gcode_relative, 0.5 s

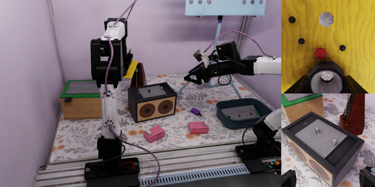R 268 -62 249, 56 71 -43, 79 -62 0, 60. L 369 230 237, 28 -6 -96, -31 -95 -4, 32. Camera -568 289 688, 84 -13 -52, -15 -99 1

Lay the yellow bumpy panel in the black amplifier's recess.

T1 G91 G1 X0.0 Y0.0 Z0.0 A0.0 B0.0 C0.0 S60.4
T2 G91 G1 X-9.2 Y-20.3 Z-12.8 A2.8 B1.8 C-20.2 S21.2
